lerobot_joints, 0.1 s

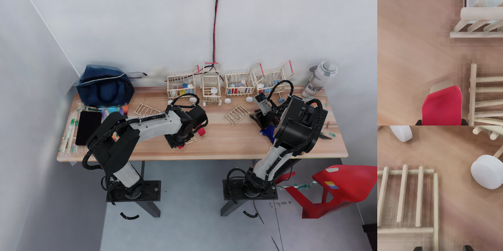R joints -31 100 42 -9 -44 -59, 337 -295 18, 60 45 -67, 60 -80 0, 31. L joints -50 90 52 -50 -15 -80, 201 59 41, 22 13 -97, 50 -86 0, 26. Camera -193 18 894, 48 -1 -88, -1 -100 0
{"right_j1.pos": -30.8, "right_j2.pos": 100.4, "right_j3.pos": 42.0, "right_j4.pos": -8.7, "right_j5.pos": -43.6, "right_j6.pos": -58.7, "right_grip.pos": 33, "left_j1.pos": -49.7, "left_j2.pos": 89.8, "left_j3.pos": 52.2, "left_j4.pos": -49.8, "left_j5.pos": -14.5, "left_j6.pos": -79.5, "left_grip.pos": 28}

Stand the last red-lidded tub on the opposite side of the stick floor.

{"right_j1.pos": -30.0, "right_j2.pos": 100.4, "right_j3.pos": 42.0, "right_j4.pos": -9.2, "right_j5.pos": -43.0, "right_j6.pos": -58.3, "right_grip.pos": 33, "left_j1.pos": -48.8, "left_j2.pos": 89.6, "left_j3.pos": 52.2, "left_j4.pos": -49.5, "left_j5.pos": -14.3, "left_j6.pos": -79.2, "left_grip.pos": 17}
